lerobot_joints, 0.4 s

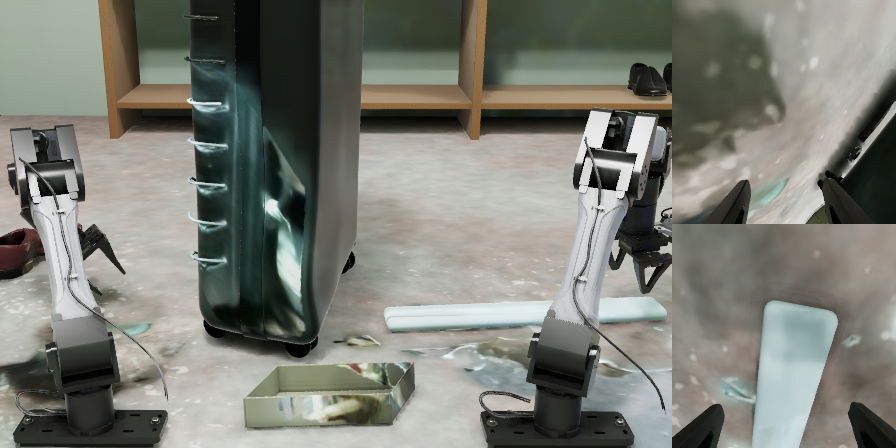R joints -30 126 110 -69 0 45, 392 -543 80, 8 -4 -100, -97 -25 -7, 92. L joints 25 136 113 -78 37 4, 422 403 55, 10 -60 -79, 37 -71 59, 53. Camera -1019 -22 663, 94 0 -33, 1 -100 0
{"right_j1.pos": -29.9, "right_j2.pos": 126.0, "right_j3.pos": 110.4, "right_j4.pos": -68.5, "right_j5.pos": 0.3, "right_j6.pos": 45.3, "right_grip.pos": 100, "left_j1.pos": 24.6, "left_j2.pos": 135.6, "left_j3.pos": 113.1, "left_j4.pos": -77.7, "left_j5.pos": 37.1, "left_j6.pos": 3.9, "left_grip.pos": 58}

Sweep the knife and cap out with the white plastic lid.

{"right_j1.pos": -31.3, "right_j2.pos": 132.2, "right_j3.pos": 117.8, "right_j4.pos": -74.4, "right_j5.pos": 0.6, "right_j6.pos": 50.8, "right_grip.pos": 100, "left_j1.pos": 25.1, "left_j2.pos": 138.2, "left_j3.pos": 114.6, "left_j4.pos": -80.5, "left_j5.pos": 39.9, "left_j6.pos": 3.1, "left_grip.pos": 57}
